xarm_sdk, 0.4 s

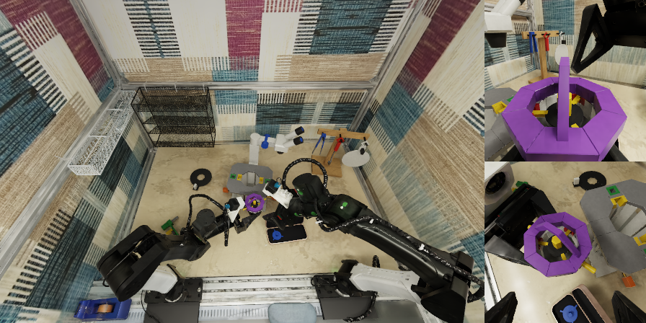R 208 -48 237, 35 65 -68, 87 -49 -3, 86. L 229 16 192, 43 -90 1, -90 -43 -1, 56. Camera -112 56 884, 63 -1 -77, -3 -100 -1
right.set_servo_cartesian([208.1, -47.6, 237.4, -177.8, -47.3, 58.8])
right.set_gripper_position(781)
left.set_servo_cartesian([228.5, 15.9, 192.2, -53.5, -89.4, 169.0])
left.set_gripper_position(509)

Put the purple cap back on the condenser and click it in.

right.set_servo_cartesian([204.6, -40.6, 263.5, -181.6, -51.9, 67.2])
right.set_gripper_position(782)
left.set_servo_cartesian([228.5, 15.9, 190.5, -91.0, -89.7, 206.5])
left.set_gripper_position(452)
